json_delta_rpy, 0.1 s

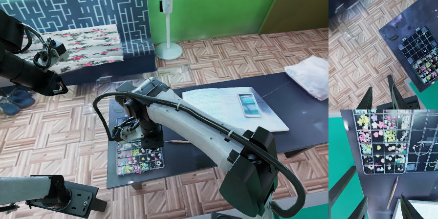R 212 34 133, 0 0 -100, 95 32 0, 45. L 276 334 265, 37 -11 -92, -27 -96 1, 26. Camera -3 -44 674, 54 10 -84, 18 -98 0

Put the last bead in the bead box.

{"right": {"position": {"x": -0.2, "y": -0.2, "z": 0.3}}, "left": {"grip": 0.29}}
